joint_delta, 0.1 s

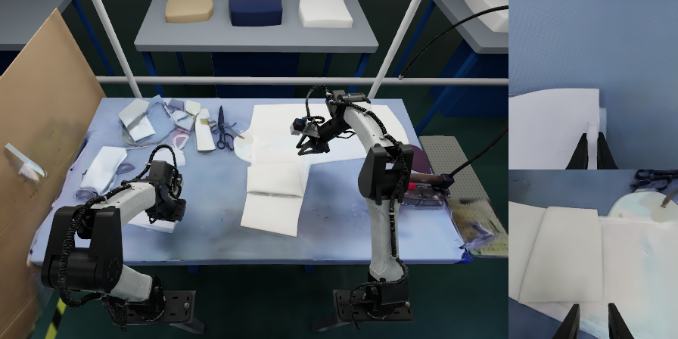R joints 7 142 132 -79 -42 -86, 469 -132 104, -5 67 -74, 100 6 -2, 26. L joints -3 87 42 -35 0 6, 267 286 15, 18 -2 -98, -15 -99 -1, 8. Camera -105 40 825, 56 -2 -83, -1 -100 1

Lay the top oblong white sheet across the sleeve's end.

R500500500500501500499 L501505493516505500492
